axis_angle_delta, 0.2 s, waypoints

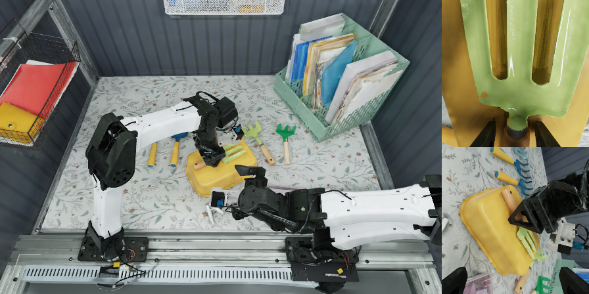R 138 -58 162, 71 49 -50, 64 -16 75, 89. L 266 17 81, 2 -5 -100, -88 -47 1, 38. Camera -196 -37 840, 56 3 -83, 1 -100 -3

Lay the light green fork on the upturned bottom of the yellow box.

right rotation: -0.86 -0.27 -0.43 0.1; gripper: 9.0
left position: 0.0 -0.5 0.2; rotation: -0.13 -0.14 0.98 0.8
